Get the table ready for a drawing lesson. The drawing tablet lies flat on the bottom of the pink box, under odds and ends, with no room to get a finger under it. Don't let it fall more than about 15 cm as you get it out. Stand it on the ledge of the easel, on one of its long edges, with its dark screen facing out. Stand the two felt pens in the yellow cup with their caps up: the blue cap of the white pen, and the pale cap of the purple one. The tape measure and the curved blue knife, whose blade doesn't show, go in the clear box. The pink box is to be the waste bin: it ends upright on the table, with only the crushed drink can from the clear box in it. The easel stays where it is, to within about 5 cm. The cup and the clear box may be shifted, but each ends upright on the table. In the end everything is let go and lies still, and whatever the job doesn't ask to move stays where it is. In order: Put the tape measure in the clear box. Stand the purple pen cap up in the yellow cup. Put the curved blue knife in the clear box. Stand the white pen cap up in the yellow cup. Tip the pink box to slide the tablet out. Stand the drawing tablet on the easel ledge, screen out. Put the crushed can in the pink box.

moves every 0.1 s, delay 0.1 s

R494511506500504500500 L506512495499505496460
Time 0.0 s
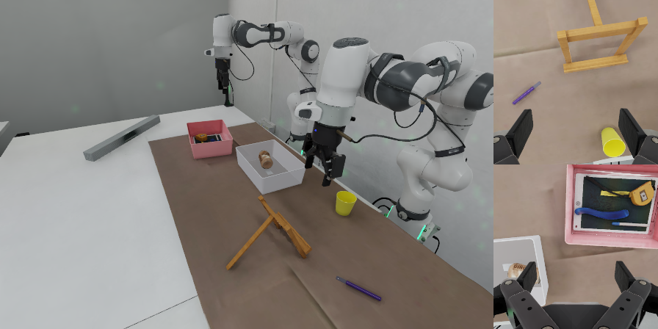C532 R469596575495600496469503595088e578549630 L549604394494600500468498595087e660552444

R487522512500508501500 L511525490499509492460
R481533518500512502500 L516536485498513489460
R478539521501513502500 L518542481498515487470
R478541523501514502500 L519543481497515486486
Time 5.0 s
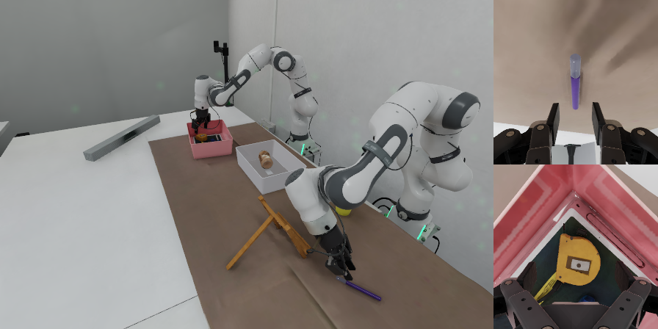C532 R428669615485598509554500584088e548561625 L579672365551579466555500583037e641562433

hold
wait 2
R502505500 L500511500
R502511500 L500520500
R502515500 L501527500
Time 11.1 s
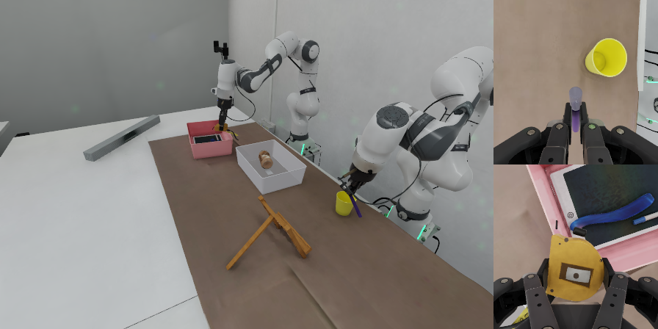C532 R468643569485599500506501600060e578550628 L591637422504592538586477545011e688550457

R529498468501485503490 L514487547517507514490
R529498467501485503490 L513487546516506514490
R529498467500486502490 L512488543515506513490
R529498467500486502490 L511488541515505513490
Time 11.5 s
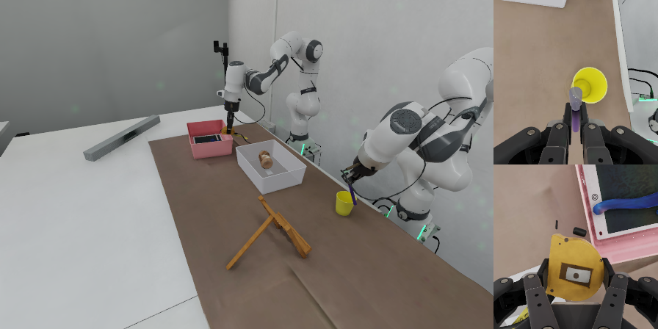C532 R478643558485599499494500600060e581549628 L594634434499585552591479536011e695551459

R528497467500486502490 L510489539514505513490
R529497466500485502490 L510489537513505512490
R529497465499485502490 L509494532511504511490
R529498465499485502490 L508497528510503510490
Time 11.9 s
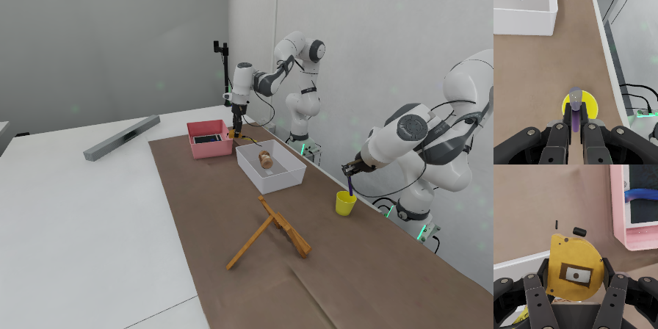C532 R487643548484599498482500598060e583549628 L596631443496578562594482529011e699552460

R529498465499486502490 L506503523508502509490
R530498464499486501490 L505507519507501508490
R530497464499486501490 L503508515505501507490
R529497463499486501490 L501508513504500507490
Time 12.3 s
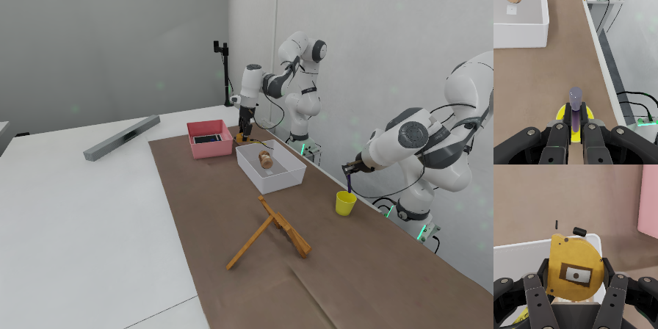C532 R497643537484599496471499596060e584549626 L598633447495574567595483525011e701553460

R528499462499486501490 L499507511503499507490
R527501460498486500490 L498506511503499507490
R525508460498486500490 L498504510503499507490
R523515460499486500490 L498502509503499507490
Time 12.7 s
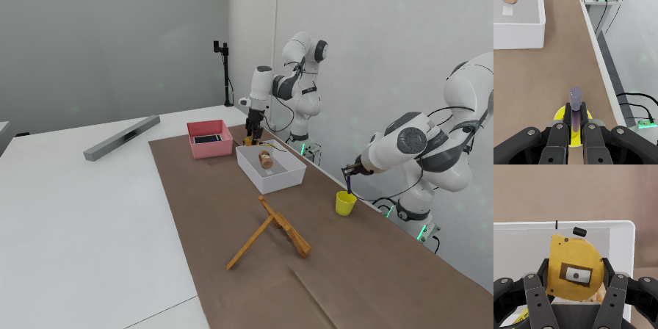C532 R507643527484598494460499592060e585549625 L599635448496573568596483524011e701553460

R518528464499487499490 L498500508502499507490
R513539468499487499490 L497499507502499507490
R506547476499489499490 L497499507502499507490
R501552482500491500490 L497499507502499507490
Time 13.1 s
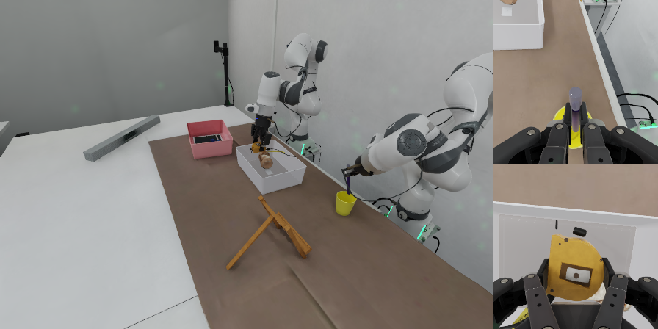C532 R515650519485598491450500587060e584550622 L599636449495572569596484524011e701553460

R497553488500492500490 L499499506501499505490
R495550491500493501490 L501499505501499504490
R495537492500494501490 L501498503
R495532493500494501490
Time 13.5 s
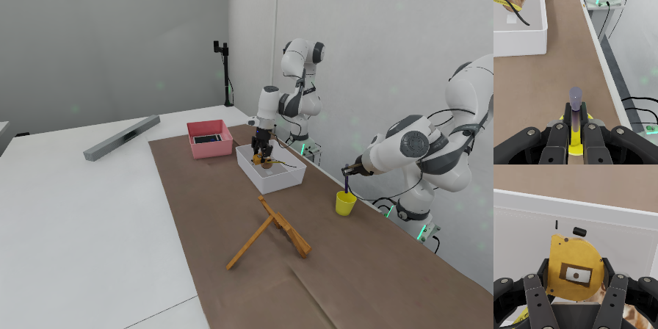C532 R516664517487599491447501584060e579551617 L598636450491571570596488524011e704553460

R494527493500495502490
R494525493500495502490
R494524494500495502490 L498501499
R494519494500496502490 L498501499
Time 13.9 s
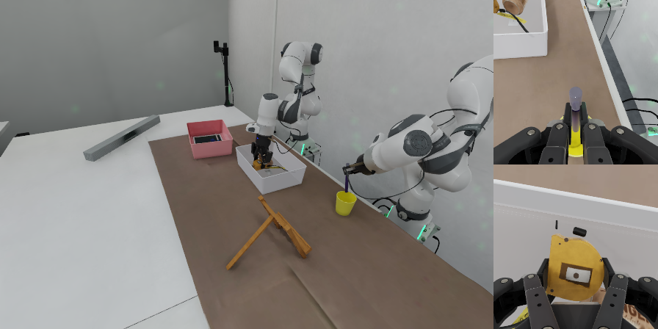C532 R516672517487599490444501583060e576552614 L598635451490571570596490525011e705554461

R494517494500497502490 L498501499
R493515494500497501490 L498501499
R493514494 L498501499
R493515494 L498501499
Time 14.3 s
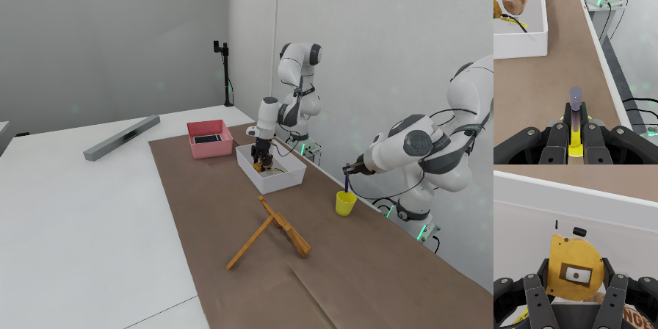C532 R516675517487599491443500582060e574553613 L598635451490571570596490525011e705554461

R493515494499498502490 L498501499
R493516494499498502490 L498501499
R493513495 L498501499
R493510495
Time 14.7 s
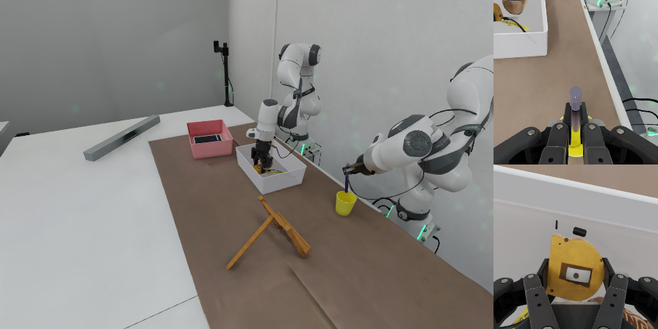C532 R517678516487599490443501582060e573554612 L598636451490571570596489525011e705554460

R492507495
R492505495 L499498499
R492505495
R494505495
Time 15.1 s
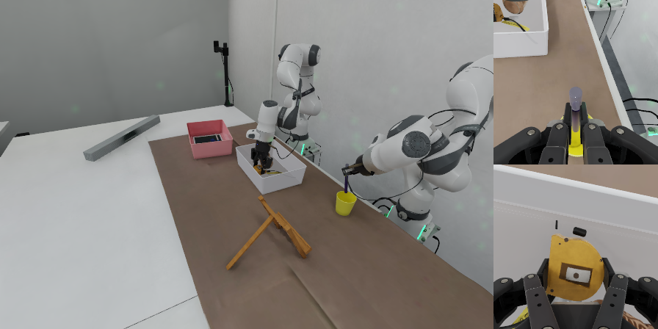C532 R516679516487599490442501581060e573554611 L598636450490571570596489525011e704554460

R496504496
R498502496
R499500496
R499498496
